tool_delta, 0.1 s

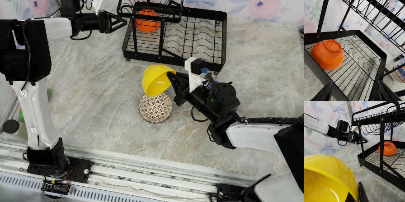R 59 547 344, -68 6 73, 72 20 66, 6. L -121 584 613, 93 23 28, 36 -52 -77, 69. Camera 718, 0 91 42, 100 0 0

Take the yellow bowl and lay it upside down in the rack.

R521499502500511498494 L486530478491501483501
